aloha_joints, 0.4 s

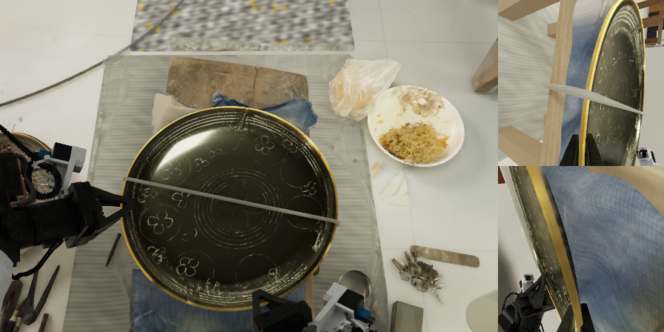R joints 51 40 47 -41 18 109, 199 -52 310, 74 40 -54, -53 -14 -84, 5. L joints 14 86 74 -55 56 -16, 345 154 301, 42 -75 -51, 7 -54 84, 6. Camera 78 -36 942, 46 0 -89, -1 -100 0
[0.251, 1.497, 1.289, -0.952, 0.974, -0.281, 0.07, 0.885, 0.704, 0.823, -0.716, 0.321, 1.910, 0.05]

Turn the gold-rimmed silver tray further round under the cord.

[0.241, 1.409, 1.214, -0.888, 0.945, -0.364, 0.00, 0.736, 0.676, 0.810, -0.716, 0.143, 1.797, 0.00]
